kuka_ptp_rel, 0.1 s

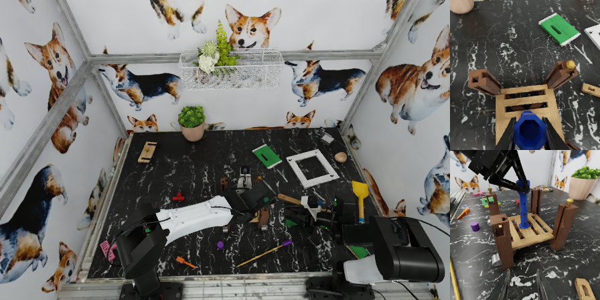R joints -7 82 10 38 -74 -33, 232 -171 98, 34 92 -17, 94 -35 0, 30. L joints -60 99 72 -32 -36 -46, 289 -9 150, 72 -7 -69, -9 -100 1, 28. Camera -130 61 891, 64 -1 -76, -3 -100 -1

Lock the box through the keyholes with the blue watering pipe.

R: GRIP(30.2)
L: PTP_REL {A1 1.09, A2 -1.43, A3 -1.94, A4 2.56, A5 3.08, A6 4.65}
L: GRIP(0.0)
